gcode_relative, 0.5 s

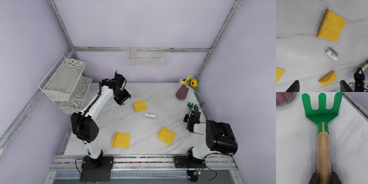R 330 -408 21, 69 -34 -63, -44 -90 0, 20. L 355 123 213, 20 -34 -92, 54 -74 39, 54. Camera -127 54 882, 65 -2 -76, -1 -100 1

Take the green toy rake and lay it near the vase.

T1 G91 G1 X-0.2 Y0.3 Z0.0 A0.0 B0.0 C0.0 S0.0
T2 G91 G1 X0.0 Y0.0 Z0.0 A0.0 B0.0 C0.0 S55.3
